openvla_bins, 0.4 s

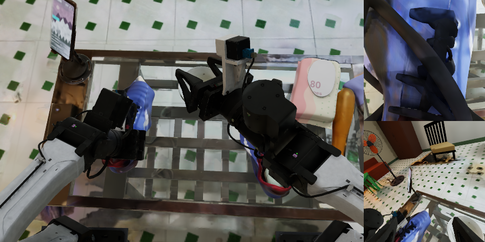R 28 -95 634, -60 -64 48, 79 -37 49, 74. L -132 55 821, 15 9 98, 99 6 -16, 75. Camera 869, -5 -35 -94

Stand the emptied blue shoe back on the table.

128 128 128 128 128 128 199 127 135 139 124 125 127 96
